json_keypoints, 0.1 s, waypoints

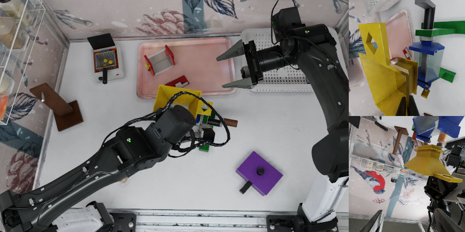R 371 -69 316, -11 95 -28, -93 -20 -32, 69. L 272 64 246, 70 -17 -70, -69 14 -71, 2. Camera -11 7 905, 40 8 -91, 2 -100 -8
{"right": {"points": [383.5, -183.3, 350.1, 412.4, -60.1, 330.4, 329.4, -77.7, 302.1]}, "left": {"points": [188.7, 83.4, 329.7, 264.6, 65.1, 237.9, 279.8, 62.0, 253.7]}}

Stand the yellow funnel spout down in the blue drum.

{"right": {"points": [384.0, -183.3, 350.9, 413.2, -60.3, 330.5, 329.7, -77.7, 302.8]}, "left": {"points": [190.9, 82.5, 323.1, 268.7, 65.9, 232.7, 282.3, 63.1, 247.1]}}
